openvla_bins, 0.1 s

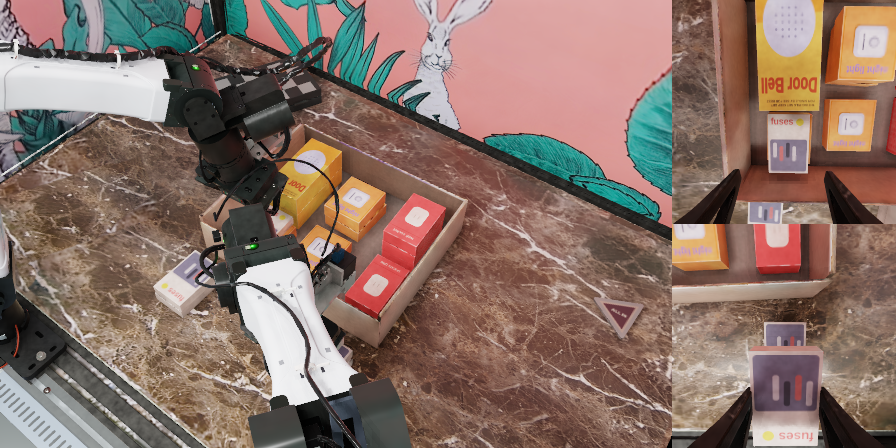R -38 156 800, 19 44 88, 80 45 -40, 57. L -125 -39 954, 16 44 89, 83 43 -36, 74. Camera 813, 0 -65 -76

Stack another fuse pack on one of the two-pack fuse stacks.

131 129 135 129 128 128 134 132 134 136 128 129 127 199
